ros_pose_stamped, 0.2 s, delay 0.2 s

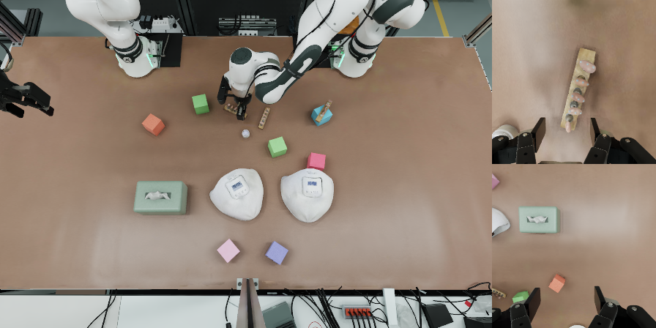R 549 -510 510, -2 3 -100, 4 -100 -4, 71. L 270 -11 29, 0 1 -100, -98 20 0, 60. Camera 872 2 1065, -32 0 -95, 0 100 0
right_pose: {position: {x: 0.5495, y: -0.5095, z: 0.5097}, orientation: {x: -1.000, y: -0.020, z: 0.010, w: 0.018}}
right_gripper: {position: 0.0714}
left_pose: {position: {x: 0.2700, y: -0.0108, z: 0.0293}, orientation: {x: -0.631, y: 0.776, z: 0.001, w: 0.004}}
left_gripper: {position: 0.0597}

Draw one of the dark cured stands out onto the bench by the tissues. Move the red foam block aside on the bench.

right_pose: {position: {x: 0.5358, y: -0.4587, z: 0.4539}, orientation: {x: -0.999, y: 0.011, z: -0.049, w: -0.002}}
right_gripper: {position: 0.0456}
left_pose: {position: {x: 0.2779, y: 0.0013, z: 0.0898}, orientation: {x: -0.653, y: 0.757, z: 0.002, w: 0.001}}
left_gripper: {position: 0.0892}
